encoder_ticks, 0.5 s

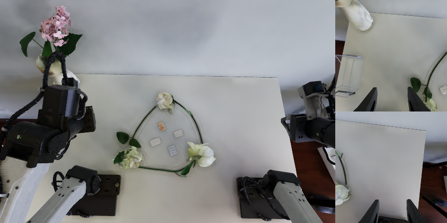R joints -8 48 64 -76 -8 -13, 184 -311 239, 51 7 -86, 13 -99 0, 39. L joints -13 48 55 -68 -13 -17, 198 302 206, 52 11 -85, 14 -99 -4, 44. Camera -1 48 786, 35 0 -94, 2 -100 1
1962,2590,2772,1187,1960,1899,39,1897,2594,2678,1273,1904,1854,44

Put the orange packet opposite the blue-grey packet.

1962,2590,2772,1187,1960,1899,40,2225,2609,2785,1175,2192,2297,44
